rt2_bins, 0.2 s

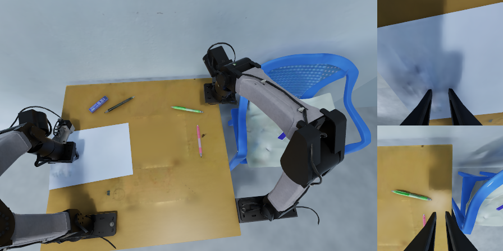R 397 -164 105, 26 -1 -97, -1 -100 1, 19. L 241 384 11, 1 -2 -100, -6 -100 2, 32. Camera 59 -4 729, 36 -8 -93, -9 -99 5

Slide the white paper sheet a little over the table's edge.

0 128 128 128 128 128 128 203 128 132 128 128 128 122 167
